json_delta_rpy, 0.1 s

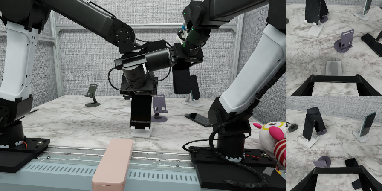R 295 -202 244, 76 23 -61, 29 -96 -1, 73. L 168 -59 147, 79 -8 -61, -8 -100 2, 73. Camera -438 -124 276, 97 10 -22, 10 -100 0

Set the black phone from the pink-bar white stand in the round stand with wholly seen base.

{"right": {"grip": 0.64}, "left": {"grip": 0.63}}
